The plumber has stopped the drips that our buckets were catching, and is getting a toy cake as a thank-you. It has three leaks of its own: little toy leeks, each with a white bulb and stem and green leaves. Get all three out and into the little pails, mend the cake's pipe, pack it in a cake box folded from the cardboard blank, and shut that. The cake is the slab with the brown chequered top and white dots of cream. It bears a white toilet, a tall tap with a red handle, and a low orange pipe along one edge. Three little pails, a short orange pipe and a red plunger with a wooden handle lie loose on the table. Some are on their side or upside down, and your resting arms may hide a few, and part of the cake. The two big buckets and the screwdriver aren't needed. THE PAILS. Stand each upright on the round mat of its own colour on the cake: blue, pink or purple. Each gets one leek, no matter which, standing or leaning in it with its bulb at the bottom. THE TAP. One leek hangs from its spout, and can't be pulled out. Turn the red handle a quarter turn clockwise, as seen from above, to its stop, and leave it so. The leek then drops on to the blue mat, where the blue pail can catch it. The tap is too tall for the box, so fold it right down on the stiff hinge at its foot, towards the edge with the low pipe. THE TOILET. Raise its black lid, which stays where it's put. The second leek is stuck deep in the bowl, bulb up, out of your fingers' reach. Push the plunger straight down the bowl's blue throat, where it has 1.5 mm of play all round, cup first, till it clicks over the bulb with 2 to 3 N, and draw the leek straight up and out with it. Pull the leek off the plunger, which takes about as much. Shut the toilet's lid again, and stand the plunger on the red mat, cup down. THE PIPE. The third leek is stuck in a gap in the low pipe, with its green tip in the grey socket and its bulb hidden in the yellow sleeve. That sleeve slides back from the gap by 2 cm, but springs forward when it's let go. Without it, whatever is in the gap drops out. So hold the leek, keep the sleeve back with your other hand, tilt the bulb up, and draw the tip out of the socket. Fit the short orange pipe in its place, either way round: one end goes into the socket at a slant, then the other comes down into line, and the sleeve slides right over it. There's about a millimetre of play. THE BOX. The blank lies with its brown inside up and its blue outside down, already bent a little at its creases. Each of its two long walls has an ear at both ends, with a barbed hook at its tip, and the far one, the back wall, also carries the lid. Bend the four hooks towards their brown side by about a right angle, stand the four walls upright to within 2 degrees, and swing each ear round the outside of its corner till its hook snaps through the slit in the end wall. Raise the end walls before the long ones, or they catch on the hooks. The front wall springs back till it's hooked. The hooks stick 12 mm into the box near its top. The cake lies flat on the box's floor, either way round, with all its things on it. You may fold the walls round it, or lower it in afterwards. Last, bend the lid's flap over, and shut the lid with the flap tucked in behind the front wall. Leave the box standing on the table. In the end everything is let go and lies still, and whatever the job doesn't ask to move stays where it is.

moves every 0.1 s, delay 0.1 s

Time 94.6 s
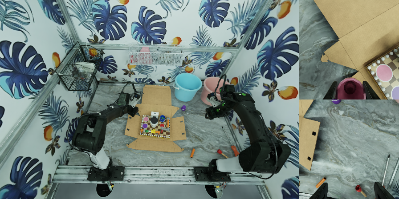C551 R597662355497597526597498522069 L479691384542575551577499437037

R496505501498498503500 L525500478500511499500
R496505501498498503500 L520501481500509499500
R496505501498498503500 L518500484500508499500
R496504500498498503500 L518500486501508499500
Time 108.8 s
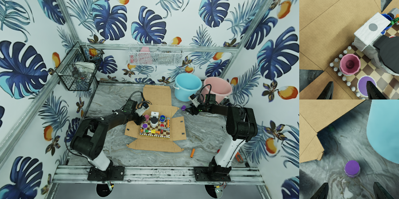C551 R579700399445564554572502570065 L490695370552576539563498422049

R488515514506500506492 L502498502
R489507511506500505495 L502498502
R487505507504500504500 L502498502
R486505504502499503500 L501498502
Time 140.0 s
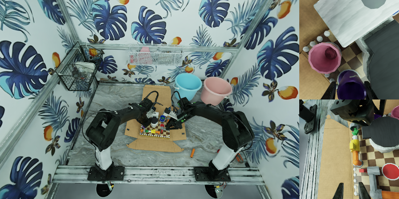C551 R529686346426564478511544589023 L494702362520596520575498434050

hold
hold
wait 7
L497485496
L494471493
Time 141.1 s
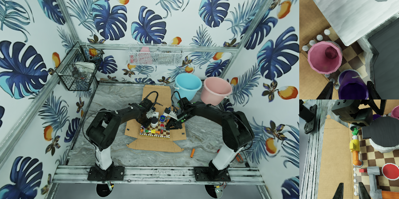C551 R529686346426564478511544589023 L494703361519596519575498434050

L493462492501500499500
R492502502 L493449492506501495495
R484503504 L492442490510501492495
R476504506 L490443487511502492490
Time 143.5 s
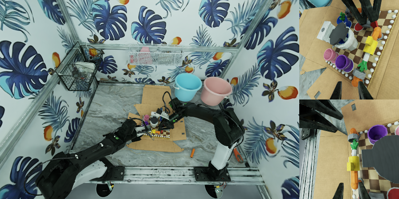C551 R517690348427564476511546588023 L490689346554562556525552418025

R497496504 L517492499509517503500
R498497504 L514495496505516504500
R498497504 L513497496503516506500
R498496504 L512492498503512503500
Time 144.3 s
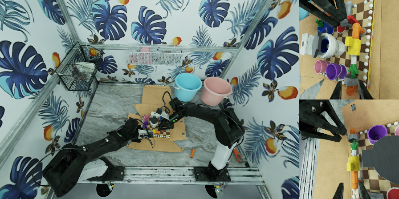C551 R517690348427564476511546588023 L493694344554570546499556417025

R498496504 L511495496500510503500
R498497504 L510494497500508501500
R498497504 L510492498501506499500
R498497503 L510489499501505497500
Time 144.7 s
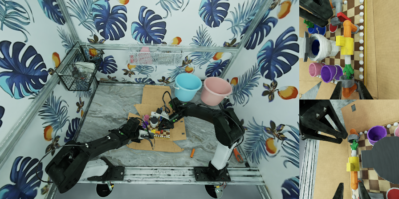C551 R517689348427564476511545588023 L493696343552574542491554416025

R498497503 L510487500501504496500
R498498503 L510487500501503496500
R498498503 L511486500501503495500
R498498503 L511487500502503495500
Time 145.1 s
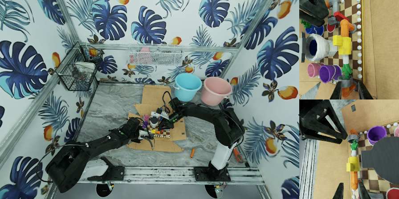C551 R517689348427564476511545588023 L492696343552575541490553416025

R498498503 L511486501502503495500
R498498503 L511486501502503495500
R498498503 L511486501502503495500
R499498502 L511486501502503495500
L511486501502503495500
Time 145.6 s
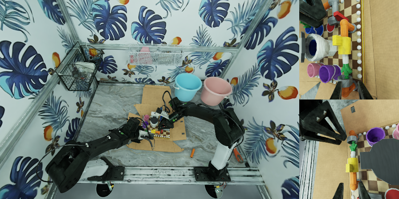C551 R516689349427564477511545589023 L493696343552575541489554416025

L510487501501502495500
L507490501501502496500
L504493501501501497500
L502495500
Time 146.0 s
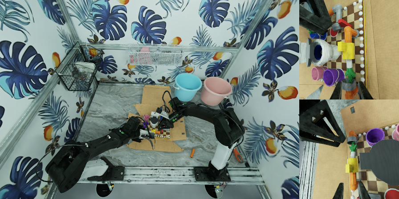C551 R516689349427564477511545589023 L495694343555573540489554417025

L502495501
L502495501
L502495501
L502495501
L502495501
L501496501
L501496501
L501496501
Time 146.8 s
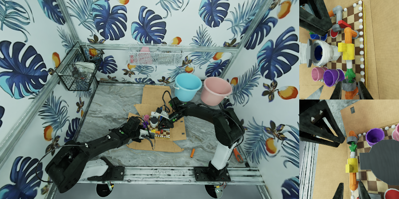C551 R516689349427564477511544589023 L495694343555573540489554417025

L501497501
L501498501
R492505497 L506503504
R485509495501500501500 L510508506502500499500
R482512494 L513511507
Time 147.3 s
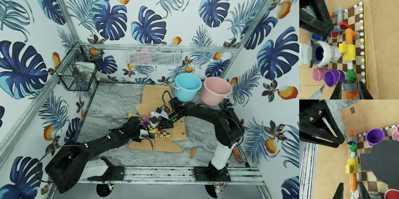C551 R514689348426564477510544589023 L496694343556572540488555417025

R488513495 L509508507
R493514497 L507506508502497498500
R495513498 L506506509503496498500
R495513497 L506509509502497499500
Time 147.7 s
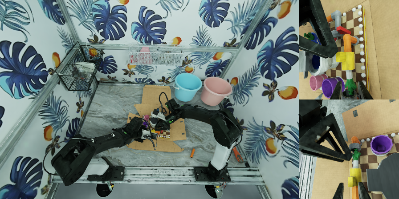C551 R510691347426563478510543590023 L500696344558571540488556418025

R495513496 L504510508501497500500
R498511496 L503510508501496500500
R500509497 L503509508501496500500
R501507497 L504508508501497500500
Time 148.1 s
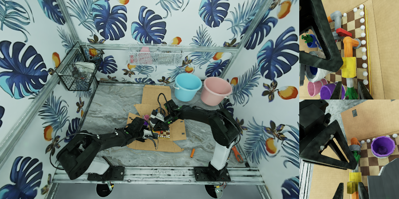C551 R509692347426564478511543590023 L501699346558571540488556418025

R501507497 L502507507501497500500
R501507497 L501504507501497500500
R501507497 L500501506502497500500
R501507497 L500501505501497500500
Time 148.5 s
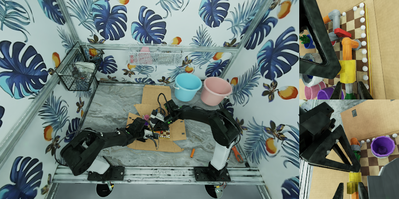C551 R509692347426564478511543589023 L502700346558571540488556418025

R501507497 L499502505501497500500
R501506497 L499502505501497500500
R501504498 L499502504501497500500
R500502499 L498503504500497501500
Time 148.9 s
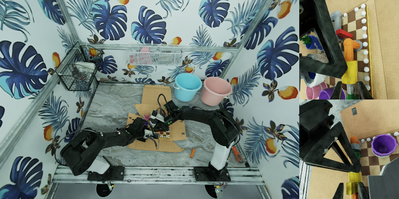C551 R509694346426564478511543589023 L503700347558570541488557419025

L498503504500497501500
L498504504500497501500
L498504503500497501500
L498504503500497501500
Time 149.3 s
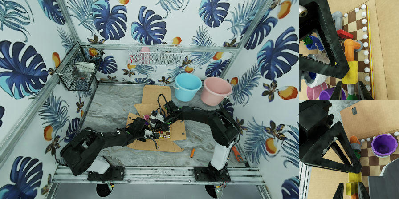C551 R509694346426564478511543589023 L503700347558570541488557419025

L498503504500497501500
L498504504500497501500
L498504504500497501500
L498503504500497501500
L498503504500497501500
L498503504500497501500
L498503504500497501500
L498503504500497501500
L498503504500497501500
L498503503500497501500
L498501503
L499500502
hold
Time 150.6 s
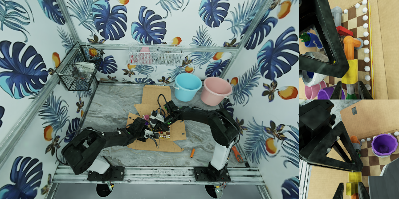C551 R509694346426564478511544589023 L502701347556571542489556418025

hold
R501500500500499500495 L500499501501499499495
R501500500500499500495 L500499501501500499495
R500499500501499501494 L500500500500500499494
R500498501501499501494 L500501499500500500494
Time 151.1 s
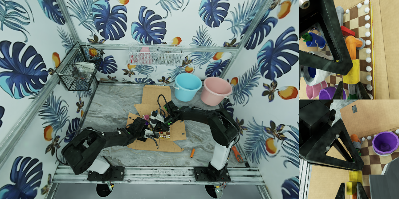C551 R509694346427564477511544589017 L502700348556571543490557418019

R500497501501499501494 L500501499500500500494
R500497501501499501495 L499501499500500500494
R500498501501500501495 L499501499500500500495
R500498501501500501495 L499501500500500500495
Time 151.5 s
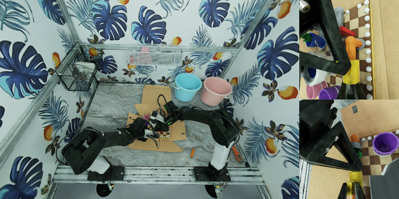C551 R509694346426564477510544589013 L502701348556571542490557418012

R500498501501500501507 L499501500500500500495
R500498501 L499501500500500500495
R500498501 L500501500500500500495
R500498501 L500501500500500500507
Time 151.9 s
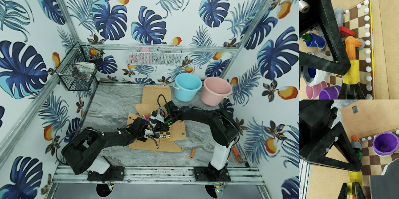C551 R509694346426564477510544589013 L502701348556571542490557418011

R500498501
R500498501
R500498501
R500498501
hold
R504498500
R507498500
R509498500
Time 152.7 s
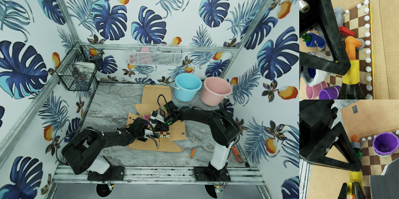C551 R509694346426564477510543590013 L502701348556571542490557418011

R511498498
R514498497
R516498498
R515498498
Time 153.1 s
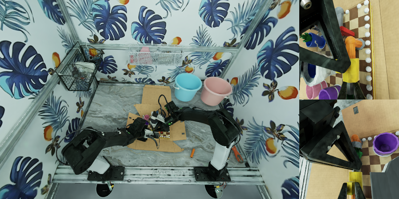C551 R511694346425562478508542590013 L502701348557571542490557418011

R512498498
R509498498
R507498499
R507498499
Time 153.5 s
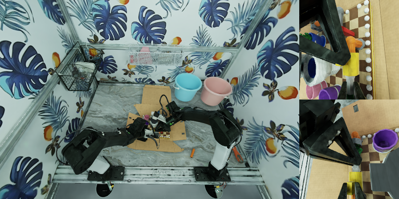C551 R512694346425562478508542590013 L502701348557571542490557418011

R507498499
R507498499
R507498499
R506498499
R504498499
R502498499
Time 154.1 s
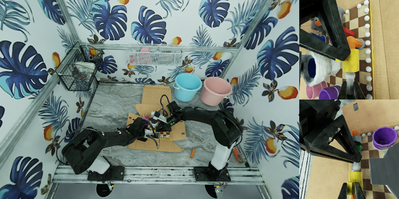C551 R513694346425563477508542590013 L502701348557571543490557418011

R501498500
R500498500
R500498500
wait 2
R500498500
hold
R499498500
R499498500
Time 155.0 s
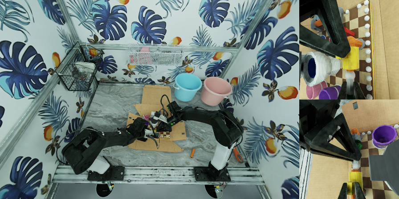C551 R514694346426563478509542590013 L502701348557571543490557418011

R499498500
R499498500
R499498500
R499498500
R499498500
R498498500
R499499500 L499499498499502497500
L499498498499505493500
L500497496498508491500
L501496495498510489500
